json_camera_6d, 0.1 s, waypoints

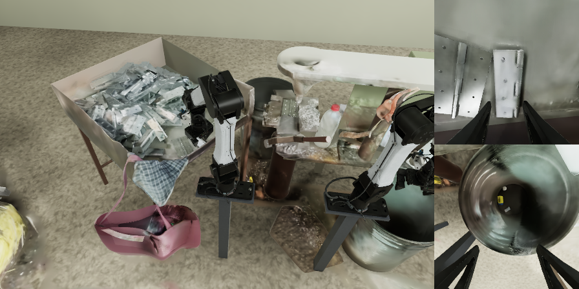R 718 168 1102, 3 58 82, 97 19 -17, 94. L -73 -16 1258, 0 60 80, 76 -52 39, 53. Camera 909, 0 -69 -72
{"right": {"position": [0.718, 0.168, 1.102], "rotation": [0.249, -0.794, 0.554, 0.968, 0.187, -0.167], "gripper": 0.094}, "left": {"position": [-0.073, -0.016, 1.258], "rotation": [-0.651, -0.610, 0.451, 0.759, -0.522, 0.389], "gripper": 0.053}}

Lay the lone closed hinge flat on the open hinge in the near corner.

{"right": {"position": [0.717, 0.168, 1.103], "rotation": [0.251, -0.794, 0.553, 0.968, 0.192, -0.163], "gripper": 0.094}, "left": {"position": [-0.072, -0.015, 1.264], "rotation": [-0.646, -0.603, 0.469, 0.763, -0.520, 0.384], "gripper": 0.052}}
